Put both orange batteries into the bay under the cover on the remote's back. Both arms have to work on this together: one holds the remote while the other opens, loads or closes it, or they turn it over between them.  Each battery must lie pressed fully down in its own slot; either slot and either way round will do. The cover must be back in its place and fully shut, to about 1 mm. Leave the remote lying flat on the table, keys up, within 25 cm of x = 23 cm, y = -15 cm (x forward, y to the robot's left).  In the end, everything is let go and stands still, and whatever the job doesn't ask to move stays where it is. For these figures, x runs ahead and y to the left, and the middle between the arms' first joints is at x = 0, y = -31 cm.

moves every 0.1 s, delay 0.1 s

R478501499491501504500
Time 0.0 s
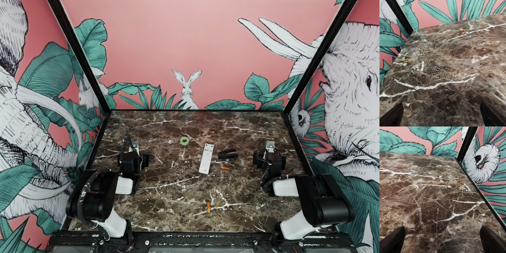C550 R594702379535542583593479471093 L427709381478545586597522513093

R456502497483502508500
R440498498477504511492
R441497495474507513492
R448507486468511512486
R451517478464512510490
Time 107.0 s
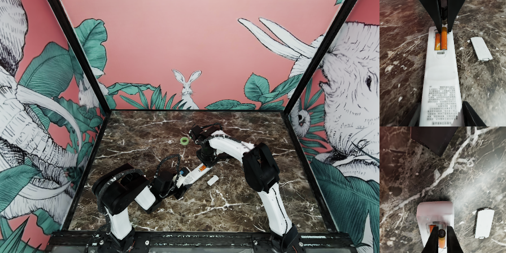C550 R521717370502600497560496420009 L497724349565555553563501422048

R493497495499499503491 L496507497497499501490
R493497495499499503491 L497507497497499501490
R493497496499499503491 L497507497497499501490
R494497496499499503491 L497507498497499501490
R494497496499499503491 L497507498497499501490
R494498496499499503491 L497507498497499501490
R494497497499500503491 L497507498497499501490
R494498497499500503491 L497507498497499501490
R494497497499500503491 L497507498497499501490
R494498497499499503491 L497507498497499501490
R494497497499499503491 L497507498497499501490
R494498497499499503491 L497507498497499501490
R494497497499499503491 L497507498497499501490
R494499497499499504491 L497507498497499501490
R494501498499499504491 L497507498497499501490
R493503498498499504491 L497507498497499501490
R493505498498499504491 L497507498497499501490
R493507499498500505491 L497507498497499501490
R493509499498500505491 L497507498497499501490
R492511500497499505491 L497507498497499501490
R492513500497499506491 L497507498497499501490
R492513500497500506491 L497507498497499501490
R492512500497499506491 L497507498497499501490
R493512500497499505491 L497507499497499501490
R493512500497499505491 L497507499497499501490
R492512500498499505514 L497507498497499501490
R493512500497499505500 L498507498497499501490
R493512500498499505500 L498507498497499501490
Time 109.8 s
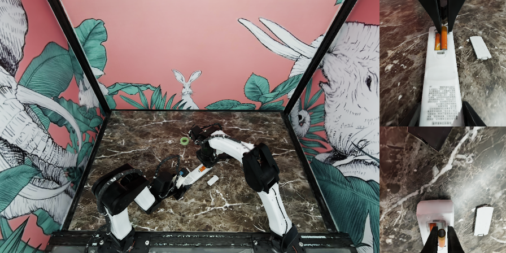C550 R518717367498600493561496421016 L497724349565555553562501422048

R510512513504501497490 L497507499497499501490
R521511521506503493492 L497507499497499501490
R523508522507503491494 L497507498497499501490
R521506519507502491500 L498507498497499501490
R517504513507501491500 L498507498497499501490
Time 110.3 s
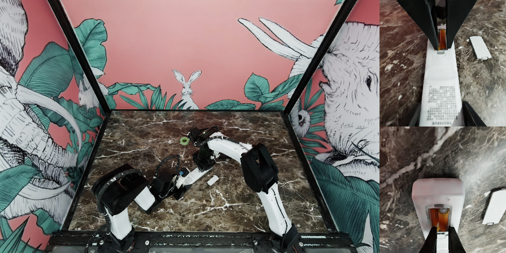C550 R513719365488598487562497421013 L497724349565555553562501422048

R516504513507501491500 L497507499497499501490
R516504513507501491500 L497507499497499501490
R515504512506501491500 L497507498497499501490
R516500514506501492500 L498507498497499501490
R518495515506501492500 L497507498497499501490
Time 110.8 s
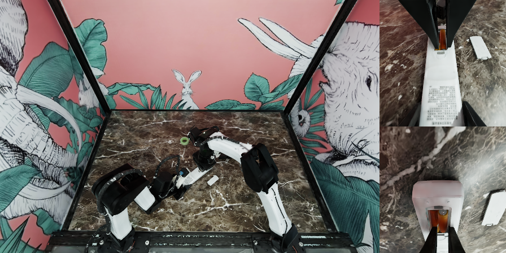C550 R514719365489599488562497421012 L497724349565555553562501422048

R518487515506501493500 L497507498497499501490
R518478515505501493500 L497507499497499501490
R509476509505499495500 L497507498497499501490
R495476498505495497500 L497507498497499501490
R492483491502495498500 L497507498497499501490
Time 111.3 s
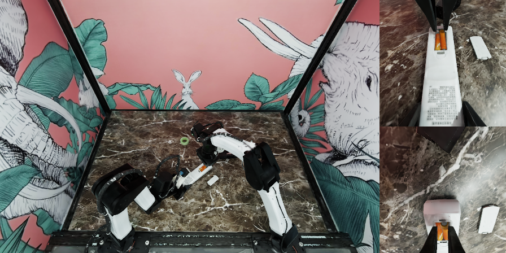C550 R520716371495600494560498420012 L497724349565555553562501422048

R491484490501496500500 L497507498497499501490
R492485492501497501495 L497507499497499501490
R493485494501498501495 L497507498497499501490
R493485494501498501493 L497507498497499501490
R493484494501498501495 L497507498497499501490
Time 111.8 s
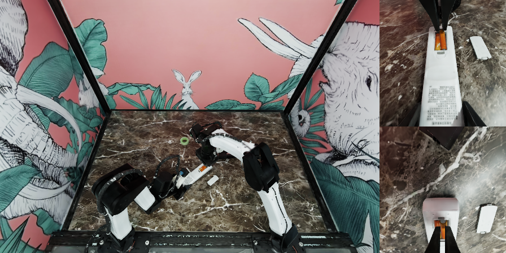C550 R519716370498600494561497421002 L497724349565555553562501422048

R493485495 L497507498497499501490
R494487497 L497507499497499501490
R497489499 L497507499497499501490
R499491500 L497507498497499501490
R499493501 L498507498497499501490
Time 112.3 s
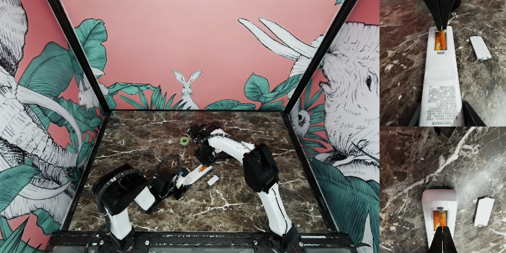C550 R517713369498600494563497422000 L497724349565555553562501422048

R499497501 L497507498497499501490
L497507498497499501490
L497507498497499501490
L497507498497499501490
L497507498497499501490
L497507498497499501490
L497507499497499501490
L497507498497499501490
L497507498497499501490
L497507498497499501490
L497507498497499501490
R501506502501500502500 L497507498497499501490
R502511503503501503500 L497507499497499501490
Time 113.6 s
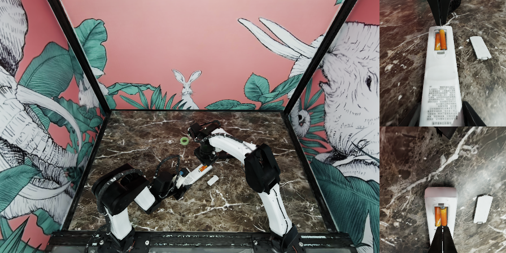C550 R517712369497600495563498422000 L497724349565555553562501422048

R502510502502501502500 L497507499497499501490
R501506501 L497507498497499501490
R499505502 L498507498497499501490
R501509500499500500500 L497507498497499501490
R503514497497500498500 L497507499497499501490
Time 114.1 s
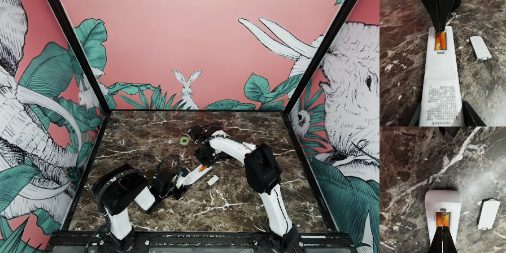C550 R517715369495600497563501422000 L497724349565555553562501422048

R504517497496500497500 L497507499497499501490
R504516497496500498500 L497507498497499501490
R504516497497500498500 L498507498497499501490
R501519494497500498500 L497507498497499501490
R499521492496500498500 L497507499497499501490
R498523490496501497500 L497507499497499501490
R496524489496501497500 L497507498497499501490
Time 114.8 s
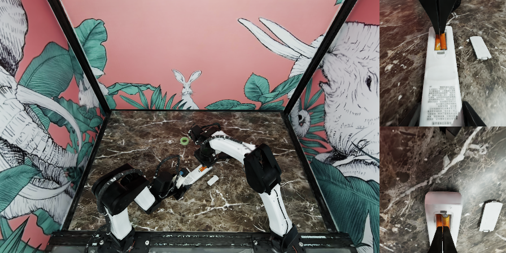C550 R517715369495600498563502422000 L497724349565555553562501422048

R497524489496501497500 L498507498497499501490
R500523490496501497500 L497507498497499501490
R503520493496501497500 L497507498497499501490
R504519494496501497500 L497507498497499501490
R504518495496500497500 L497507498497499501490
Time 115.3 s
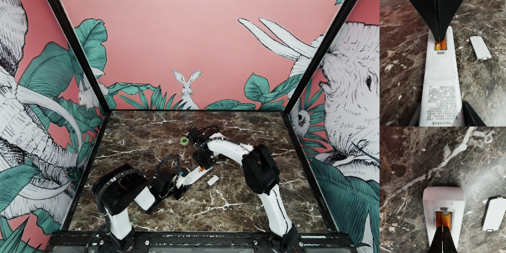C550 R515717368495600498563502422000 L497724349565555553562501422048

R504518495496500497500 L497507498497499501490
R504516495496500497500 L497507499497499501490
R505512494497500497500 L497507498497499501490
R505511493497500497500 L497507498497499501490
R505510493497500497500 L497507498497499501490
R505510494497500497500 L497507499497499501490
R505510494497500497500 L497507499497499501490
R505510494497500497500 L497507498497499501490
R505510493497500497500 L498507498497499501490
R505510494497500497500 L497507498497499501490
R505510494497500497500 L497507499497499501490
R505510494497500497500 L497507498497499501490
R505510493497500497500 L497507498497499501490
R506504495497500498500 L497507498497499501490
R507499495498500499500 L497507498497499501490
R508494496 L497507499497499501490
R508488497 L497507499497499501490
R510486500499500499500 L497507498497499501490
R511484503500500500500 L498507498497499501490
R511484502 L497507498497499501490
R511484502 L497507498497499501490
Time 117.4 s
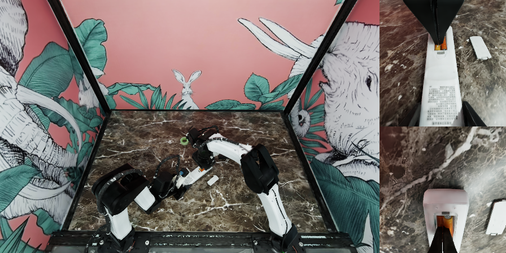C550 R515719368495600498563502422000 L497724349565555553562501422048

R511484502 L497507498497499501490
R511484502 L497507498497499501490
R511484502 L497507499497499501490
R510485501 L497507499497499501490
R507486500 L497507499497498501490
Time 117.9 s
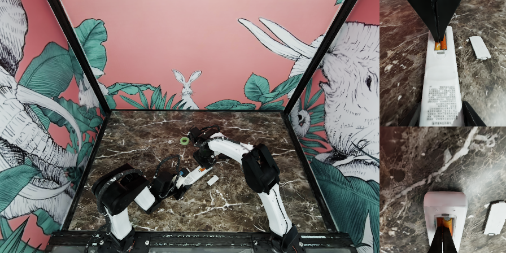C550 R516718369495600497562501422000 L497724349565555552562501422048

R501490500 L497507499497498501490
R494493504503498502500 L497507499497498501490
R491495506504499503500 L497507499497498501490
R491496506504499503500 L497507499497498501490
R492497506504500503500 L497507499497498501490
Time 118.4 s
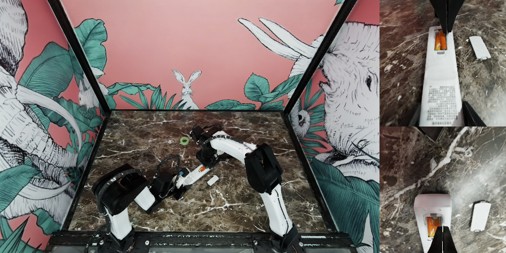C550 R520716367497600494562497422000 L497724349565555552562501422048

R493497507503500503500 L497507499497498501490
R495498505502500502500 L497507499497498501490
R496499503 L497507499497498501490
R497500502 L497507499497498501490
L497507499497498501490
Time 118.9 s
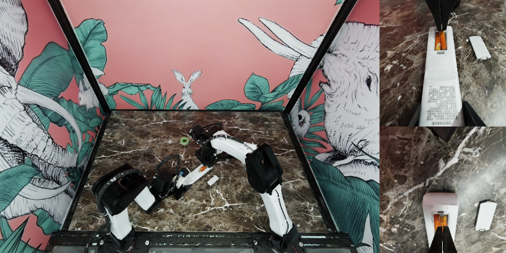C550 R518714369495600497562501422000 L497724349565555552562501422048

L497507499497498501490
R500502499 L497507499497498501490
R500502499 L497507499497498501490
R500503498 L497507499497498501490
R500503498 L497507499497498501490
R500503498 L497507499497498501490
R500503498 L497507499497498501490
R500503498 L497507499497498501490
R501507498 L497507499497498501490
R502510497498500498500 L497507499497498501490
R503514497497500498500 L497507499497498501490
R504518496496500497500 L497507499497498501490
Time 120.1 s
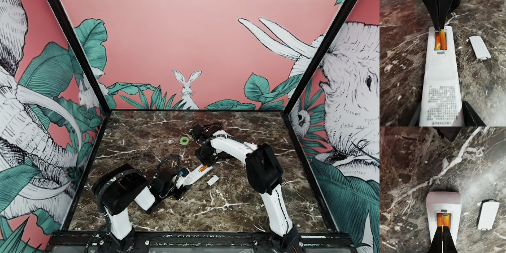C550 R518714370494600498562502422000 L497724349565555552562501422048

R504518496496500497500 L497507499497498501490
R504516496496500497500 L497507499497498501490
R504516494497500498500 L497507499497498501490
R505518492 L497507499497498501490
R503518490 L497507499497498501490
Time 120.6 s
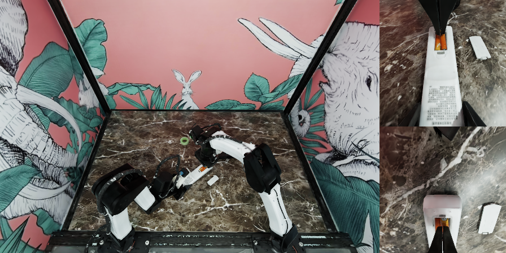C550 R518717369496600497562500422000 L497724349565555552562501422048

R500515490 L497507499497498501490
R499515488497500498500 L497507499497498501490
R497515486497500498500 L497507499497498501490
R498515486496501499500 L497507499497498501490
R498513488496501499500 L497507499497498501490
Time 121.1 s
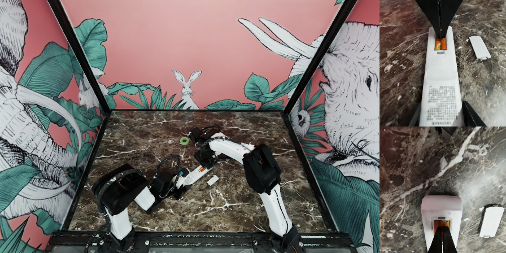C550 R517718368497600498563501423000 L497724349565555552562501422048

R501510492496502499500 L497507499497498501490
R502510493496502499500 L497507499497498501490
R502510493496502499500 L497507499497498501490
R502510493496501499500 L497507499497498501490
R502510493496501499500 L497507499497498501490
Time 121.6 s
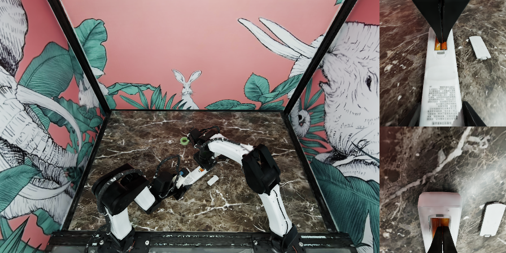C550 R517719367497600498563500422000 L497724349565555552562501422048

R502510493497501499500 L497507499497498501490
R503510493497500499500 L497507499497498501490
R503509494497500499500 L497507499497498501490
R503509494497500499500 L497507499497498501490
R503509494497500499500 L497507499497498501490
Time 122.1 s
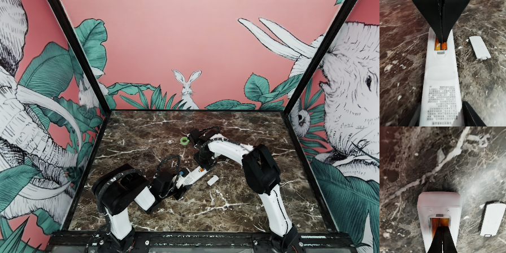C550 R517719367496600498562501422000 L497724349565555552562501422048

R503509494497500499500 L497507499497498501490
R503509494497500499500 L497507499497498501490
R503509494497500499500 L497507499497498501490
R503509494497500499500 L497507499497498501490
R503509494497500499500 L497507499497498501490
R503509494497500499500 L497507499497498501490
R505510496497500499500 L497507499497498501490
R507512497497500499500 L497507499497498501490
R506506499 L497507499497498501490
R504500500498500499500 L497507499497498501490
R502490500 L497507499497498501490
R500480500 L497507499497498501490
R500474500 L497507499497498501490
R499467502 L497507499497498501490
